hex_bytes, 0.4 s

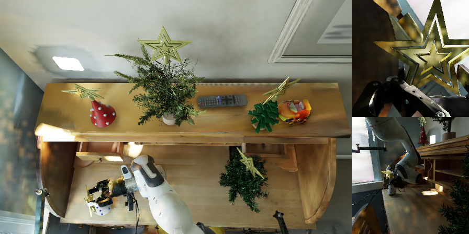R -433 1183 166, -94 -4 -33, 29 -59 -75, 70. Camera 1413, -4 91 42, 100 4 0

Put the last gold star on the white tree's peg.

7F9806801800800800A43
